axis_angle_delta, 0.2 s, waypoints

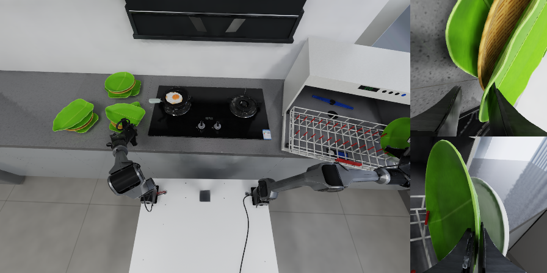R 134 -861 228, 63 -73 -26, -65 -68 34, 4. L 323 409 44, 77 10 -63, 59 26 76, 26. Camera -177 6 865, 48 0 -88, 1 -100 1

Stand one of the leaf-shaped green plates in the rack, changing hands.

right position: 0.1 -1.1 -2.2; rotation: 0.86 0.29 -0.43 3.4; gripper: 0.0
left position: 0.4 0.2 0.9; rotation: 0.86 -0.45 -0.24 2.2; gripper: 2.6
